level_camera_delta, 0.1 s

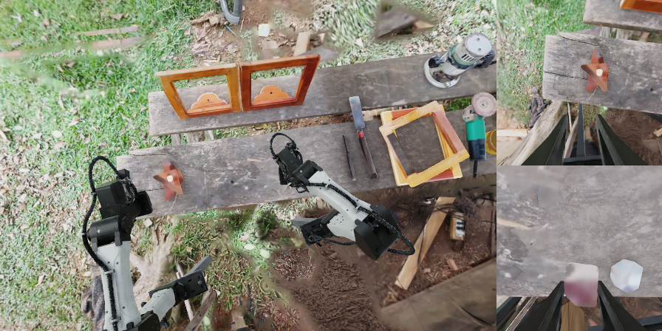R 160 1025 158, -2 99 17, 99 0 10, 46. L -349 877 55, -10 93 36, 96 1 26, 39. Camera 1093, 0 98 18, 100 0 0

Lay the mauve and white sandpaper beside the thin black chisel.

R574500503499496499494 L500500500500500500501
